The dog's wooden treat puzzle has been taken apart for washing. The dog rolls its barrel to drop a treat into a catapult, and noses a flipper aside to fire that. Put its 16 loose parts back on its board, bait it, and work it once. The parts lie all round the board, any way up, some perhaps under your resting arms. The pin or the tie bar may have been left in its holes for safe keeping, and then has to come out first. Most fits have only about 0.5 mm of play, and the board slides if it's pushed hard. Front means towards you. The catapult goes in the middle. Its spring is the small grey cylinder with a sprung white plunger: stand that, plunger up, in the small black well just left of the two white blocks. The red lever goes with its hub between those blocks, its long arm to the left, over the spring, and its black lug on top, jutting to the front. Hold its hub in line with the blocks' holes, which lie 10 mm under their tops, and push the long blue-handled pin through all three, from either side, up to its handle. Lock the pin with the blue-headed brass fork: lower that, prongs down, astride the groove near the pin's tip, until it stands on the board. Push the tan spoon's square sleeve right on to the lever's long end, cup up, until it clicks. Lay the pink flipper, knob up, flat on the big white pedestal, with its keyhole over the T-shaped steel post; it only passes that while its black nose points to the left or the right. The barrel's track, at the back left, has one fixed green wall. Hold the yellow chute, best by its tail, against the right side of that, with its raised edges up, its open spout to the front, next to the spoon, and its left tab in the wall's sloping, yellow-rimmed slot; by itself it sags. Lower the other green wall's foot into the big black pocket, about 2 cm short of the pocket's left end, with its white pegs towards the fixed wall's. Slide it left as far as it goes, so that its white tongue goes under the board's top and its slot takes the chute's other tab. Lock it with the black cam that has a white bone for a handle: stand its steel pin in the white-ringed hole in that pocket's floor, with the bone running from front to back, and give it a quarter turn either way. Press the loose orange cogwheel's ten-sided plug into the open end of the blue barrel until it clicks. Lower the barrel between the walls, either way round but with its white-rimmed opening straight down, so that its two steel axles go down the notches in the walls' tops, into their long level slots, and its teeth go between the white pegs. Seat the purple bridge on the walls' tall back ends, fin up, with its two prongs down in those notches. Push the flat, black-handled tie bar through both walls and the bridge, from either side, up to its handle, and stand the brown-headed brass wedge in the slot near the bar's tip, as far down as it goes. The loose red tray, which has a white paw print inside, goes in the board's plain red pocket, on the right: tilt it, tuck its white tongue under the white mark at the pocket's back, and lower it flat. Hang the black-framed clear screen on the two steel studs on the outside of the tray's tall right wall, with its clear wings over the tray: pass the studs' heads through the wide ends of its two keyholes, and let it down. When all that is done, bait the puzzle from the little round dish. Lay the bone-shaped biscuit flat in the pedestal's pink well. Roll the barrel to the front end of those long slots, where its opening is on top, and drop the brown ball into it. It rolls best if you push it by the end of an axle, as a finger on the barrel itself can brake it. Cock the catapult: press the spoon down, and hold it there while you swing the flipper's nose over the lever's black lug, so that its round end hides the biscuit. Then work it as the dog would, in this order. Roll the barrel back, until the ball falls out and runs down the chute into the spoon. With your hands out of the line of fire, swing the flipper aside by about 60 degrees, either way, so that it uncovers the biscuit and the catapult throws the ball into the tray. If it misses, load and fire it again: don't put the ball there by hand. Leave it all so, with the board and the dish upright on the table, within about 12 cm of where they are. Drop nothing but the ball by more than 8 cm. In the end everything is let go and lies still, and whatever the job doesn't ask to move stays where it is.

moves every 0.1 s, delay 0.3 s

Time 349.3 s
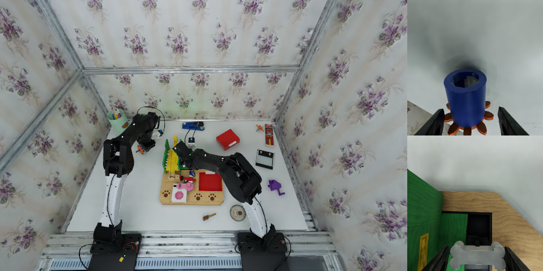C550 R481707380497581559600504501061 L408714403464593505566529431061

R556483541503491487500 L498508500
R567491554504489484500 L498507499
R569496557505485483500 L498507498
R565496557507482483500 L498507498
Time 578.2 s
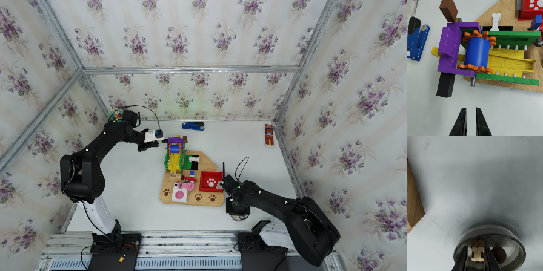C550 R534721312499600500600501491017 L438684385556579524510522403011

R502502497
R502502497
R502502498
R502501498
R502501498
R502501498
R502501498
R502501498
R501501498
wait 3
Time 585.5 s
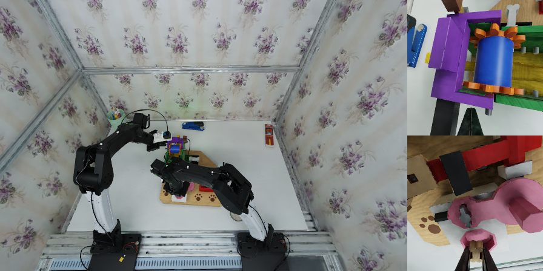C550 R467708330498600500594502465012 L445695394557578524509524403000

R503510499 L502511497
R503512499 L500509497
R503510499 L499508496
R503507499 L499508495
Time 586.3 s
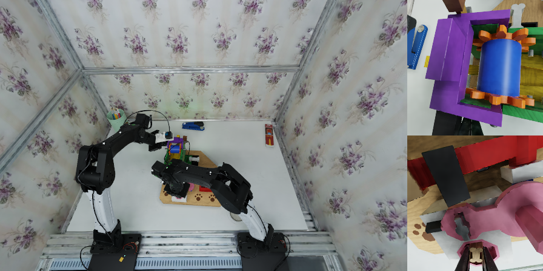C550 R467711330497600500594502465012 L447696395557578525509525404000

R503503499 L499507495
R503503499 L499507495
R503503499 L499507495
R503503499 L499507495
R503503499 L499506496
R502502500 L499506496
L499504497
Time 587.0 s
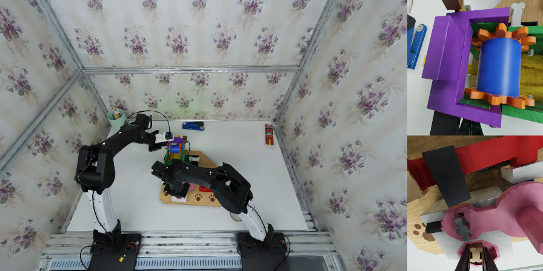C550 R467712330498600500594502465012 L447697395557578525509524403000

L499504497
L499504497
L499504497
L499504497
L499504497
L499503498
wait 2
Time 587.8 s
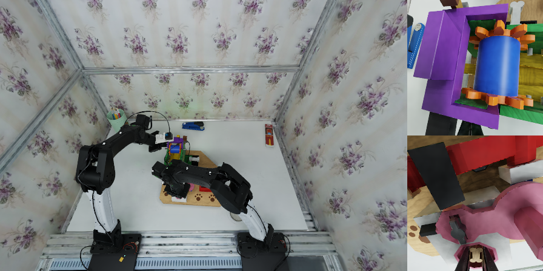C550 R467712330498600500594501465012 L447698394557579524509523403000

hold
R500500500500500500514
R500500500500500500506
R500491500
R501483499
R502466499499500500504 L499500496
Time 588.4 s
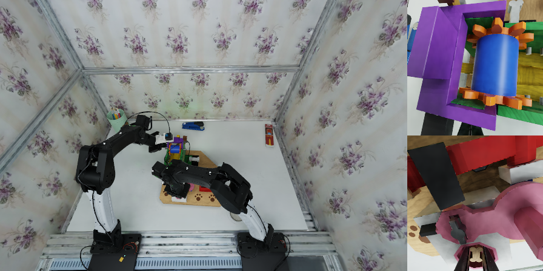C550 R467712330498600500594502465019 L447698394557579524509523403000

R503450500500499500505 L500500492
R522437503500496501500 L500499488
R543430504500493500500 L500494488
R568433503500489500500 L499490485
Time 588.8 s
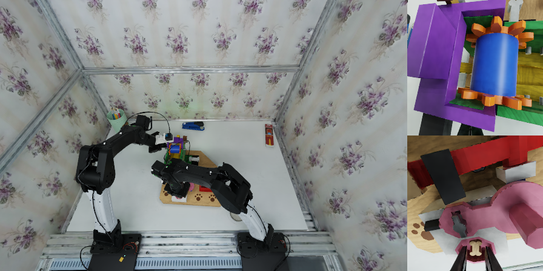C550 R467707331499600500594501465022 L446700393557579523509522403000

R580439501500486500500 L500487484
R588458491499483498500 L501485485
R586470487499481498500 L501485486
R583485480500479499500 L501486486
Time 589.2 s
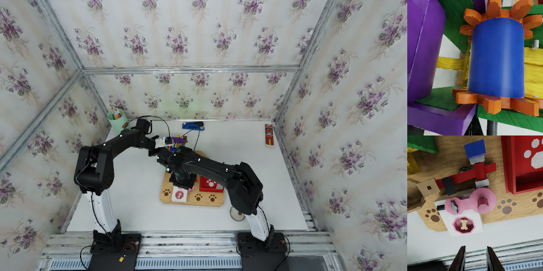C550 R482690333498600501595502470022 L446702389556580522509520403000

R579492477500479500500 L502486486
R573504472501478501500 L502486485
R566513471502478502500 L503487485
R555522471502479502500 L502488485
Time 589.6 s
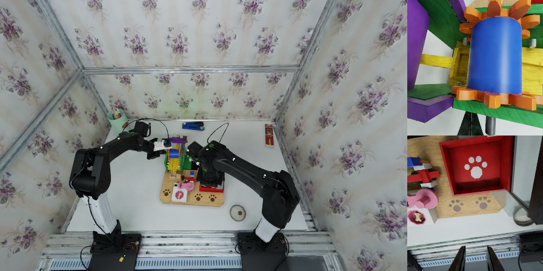C550 R510685328501600498599499484022 L445702384556580522509521403000

R544527475503481503500 L502488485
R532533480504483503500 L502488485
R526538483504484504500 L502488484
R515539491505487504500 L503488485
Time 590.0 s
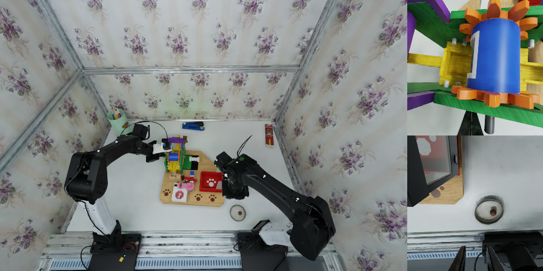C550 R532693316502600496600498499022 L445702380556580522509521403000

R506537499505491505500 L502489485
R497531507506493505500 L502489485
R493527511507496505500 L502490485
R491515512506497505500 L502490489
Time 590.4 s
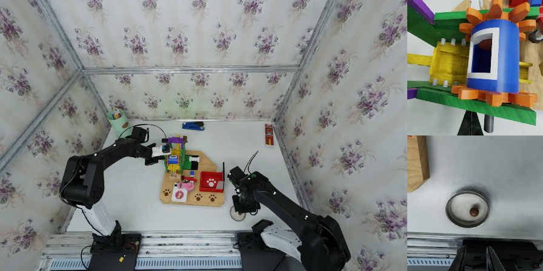C550 R541708308504600494599497510022 L445701375556579523509521403000

R492506511506498504500 L502490494
R493499510505499504500 L502491498
R495497507504499503500 L502491501
R496497505503499503500 L502491500
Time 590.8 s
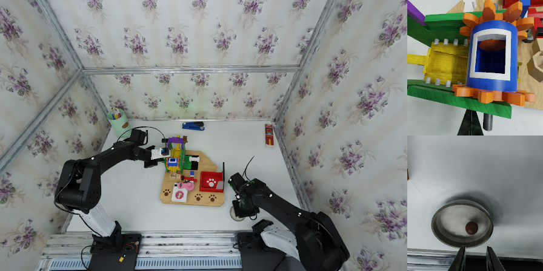C550 R541715309502600496599498512022 L444701373556579524509522403000

R496497503502499503500 L502491500
R496497503502499503500 L502491500
R496497503502499502500 L502491500
R496497503502499502500 L502491500
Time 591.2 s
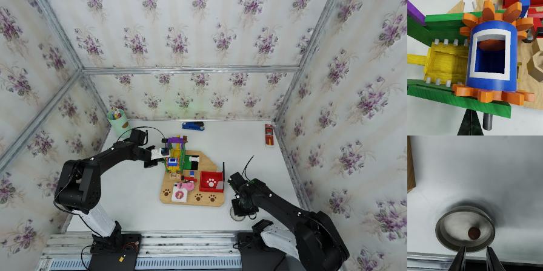C550 R540715310501600498599499512022 L444701373556579524509522403000

R497497503502499502500 L502491500
R497497503502499503500 L502492501
R497497503502499503500 L502493501
R496497503502499502500 L501493502
R496497503502499502500 L501494502
R496497503502499502500 L501494502
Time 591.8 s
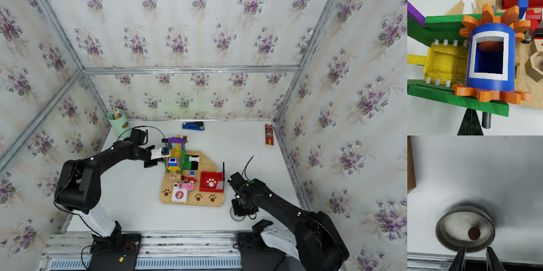C550 R540715310501600498599499513023 L444700373556580523509521403000

R497497503502500503500 L501494502
R497497503502500503500 L501494502
R497497503502499503500 L501494502
R496497503502499503500 L501494502
R496497502502499502500 L501495502
R496497503502499502500 L501497502
R497497503502500503500 L501499501
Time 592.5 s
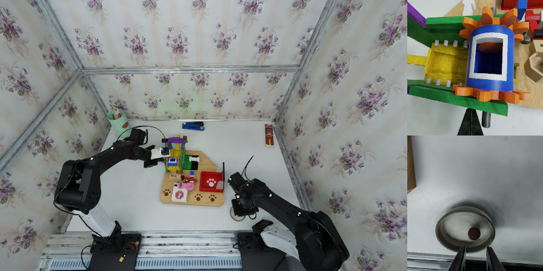C550 R540715310501600498599499513023 L444699373556580523509522403000

R497497503502500503500
R496497503502500503500
R496497502502499502500
R496497502502499502500
R497497502502500503500
R497497503502500503500
R497497502502500503500
R497501502501499502500 L496493499
R499505501501500501500 L491486498
R498507502 L485476493499498499500
R496507504502499503500 L480470489498497499500
R495506506503499503500 L480466470494490494500
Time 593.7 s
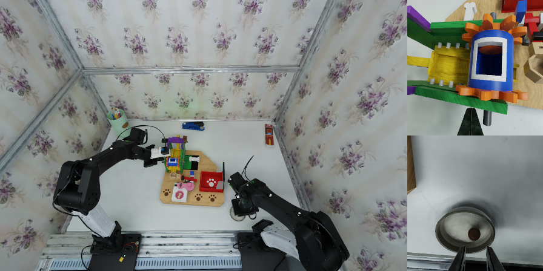C550 R541716310502600498599499513023 L445698372557579524508523403000

R495506506503499504500 L484466452490485489500
R495506505503500503500 L490474435486481485500
R495506504502500503500 L494484429482479482500
R495505504502499503500 L496496435480480482500
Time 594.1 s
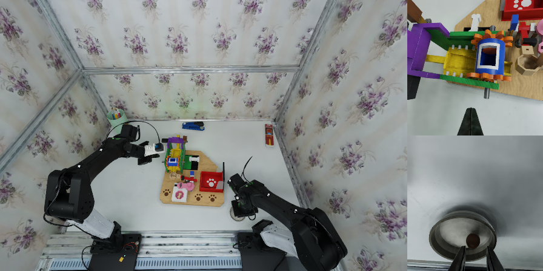C550 R541719310502600497599498513023 L439684368559575530516526405000

R495505504502500503500 L497503444480480482500
R495503504502500503500 L498508464483486487500
R495501504502500503500 L499511481486491492500
R496499503502500503500 L499511494489495496500
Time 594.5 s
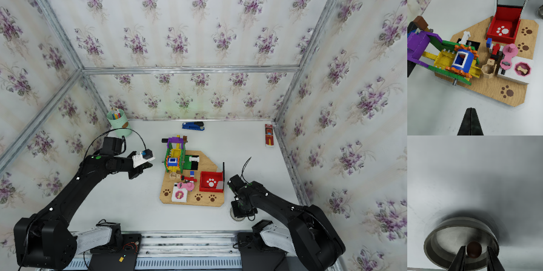C550 R541721310502600498599498513023 L438676347565567535536514408000

R496498503502500503500 L498513497491496498500
R496498502502499503500 L497512497492496499500
R496498502502499503500 L497512497493497500500
R496498502502499503500 L497512497493497500500
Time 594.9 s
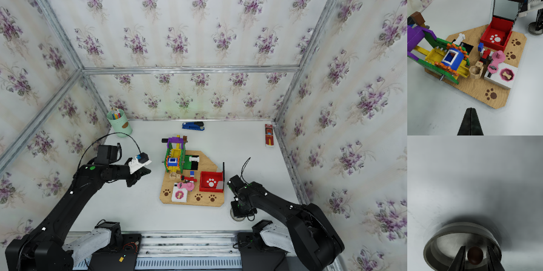C550 R541722311502600498599499513023 L438676343568565535541506409000

R496498502502499503500 L497512497493498500500
R496498502502499503500 L497512497494498500500
R496498502 L497512497494498500500
R496498502 L497512498494498500500
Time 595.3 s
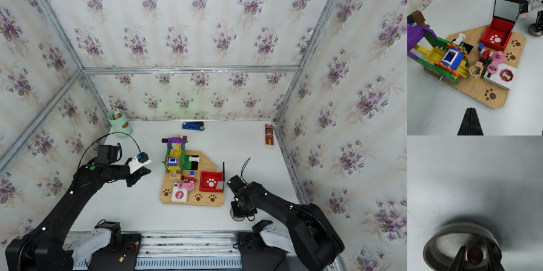C550 R541722311502600498599499513023 L438676343568565535542505409000

R497498502 L497512498494498500500
R498498501 L497512498494498500500
R498499500 L497512498494498500500
L497512498494498500500
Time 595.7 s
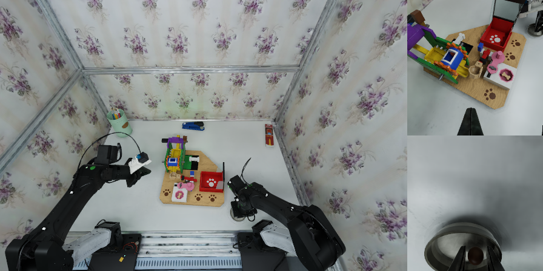C550 R540722311501600500599499514023 L438676343568565535542505409000

L497511497494498500500
L498508497496498500500
L499504498
L499502499
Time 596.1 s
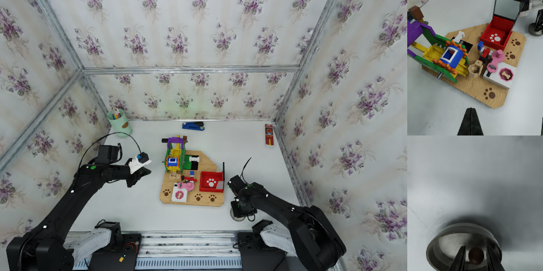C550 R540721311500600500599500514023 L438678343567566533543502410000

hold
hold
hold
R500499501500501500477
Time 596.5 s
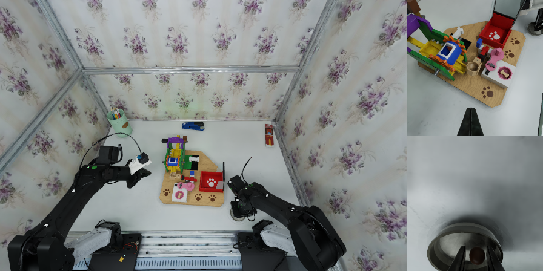C550 R540721311500600500599500514023 L438679342567567532544500410000

R500499501500501500477
R500499501500501500486
R500499501500501500486
R500499501500501499486
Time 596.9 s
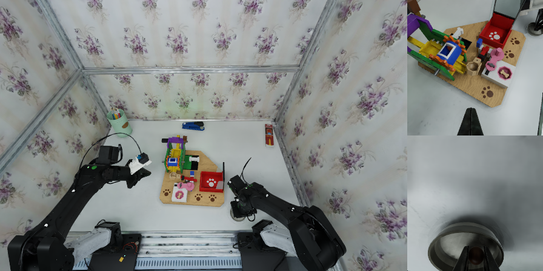C550 R540721311499600500599501514015 L438679342567567532544500410000

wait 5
R500489501
R500478500
R499461502500499500490
R498449503501497501490
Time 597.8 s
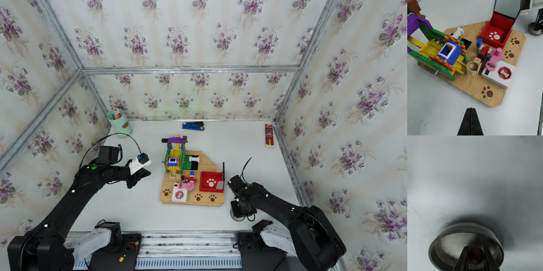C550 R540721311499600500599501513015 L438679342567567533544500410000

R493445507501495501490
R490448508500492500490
R484451513501489500490
R478453518502487501490
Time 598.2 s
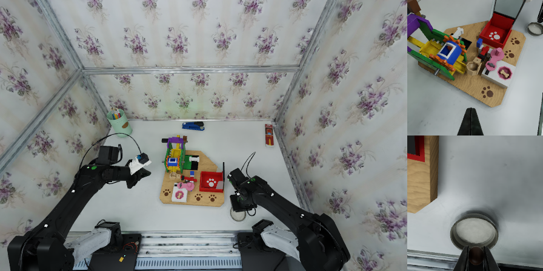C550 R537706316496600506599503513015 L438679342567567533544500410000

R472455524504486502490
R467457528506485503490
R461460531507483503490
R457462533508483504490
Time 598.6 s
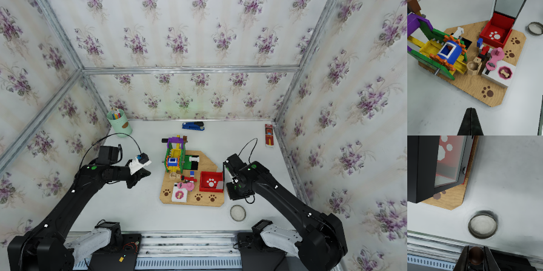C550 R529688325493599511597505522015 L437679342567567533544500410000

R448464538509481504490
R441465542511480505490
R433469544512479506490
R429474544513479507490
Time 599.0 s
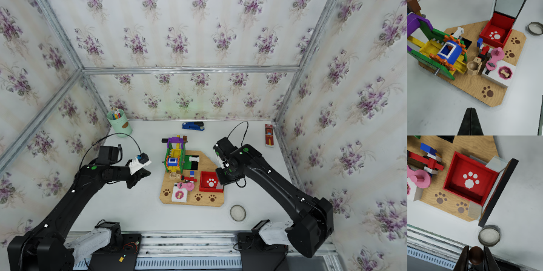C550 R516675337486597518593506537015 L437679342567567533544500410000

R423481544515479508490
R418487544516479509490
R414497541516479509490
R413504540516480510490
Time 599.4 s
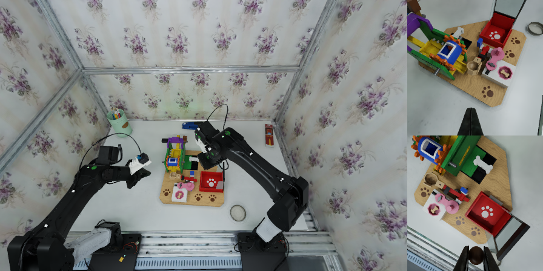C550 R495666351477594526584506555015 L437679342567567533544500410000

R422515535514483509490
R432522530513485509490
R451527522511489508490
R464528517509492507490
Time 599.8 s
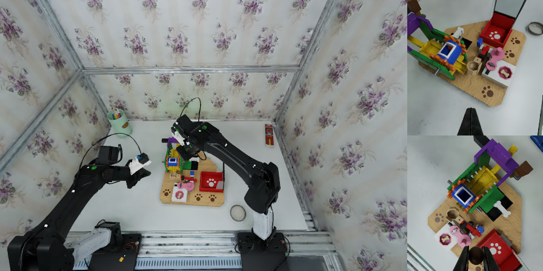C550 R471669363466589531572503569015 L437679342567567533544500410000

R476527512507495506490
R481527510505496505490
R484519508504497504490
R486511506504497504490
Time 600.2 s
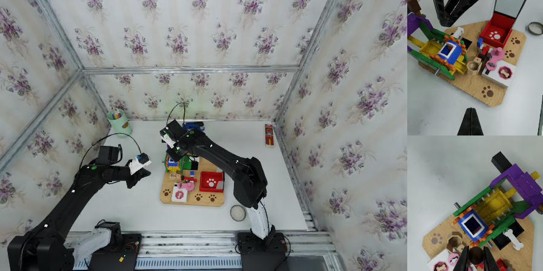C550 R462678367461586534567501574015 L437679342567567533544500410000

R488504505503497504490
R490504503503497503490
R491504501502497502490
R492504501502497502490
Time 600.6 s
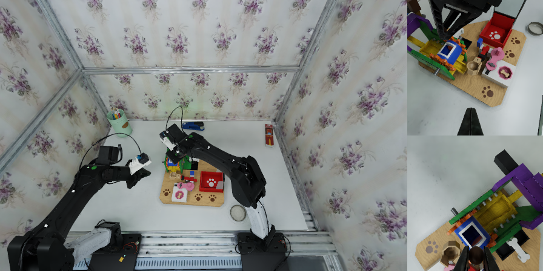C550 R460682369460585535567501574015 L437679342567567533544500410000

R492504501502497502490
R492505501502497502490
R492505501502497502490
R493505500501497501490
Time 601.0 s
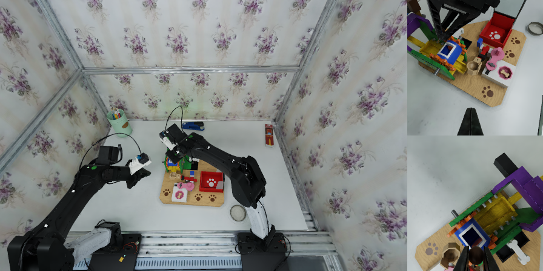C550 R460682369459584536567501574015 L437679342567567533544500410000

R493504500501497501490
R493504500501497502490
R493504500501497502490
R493504500501497501490
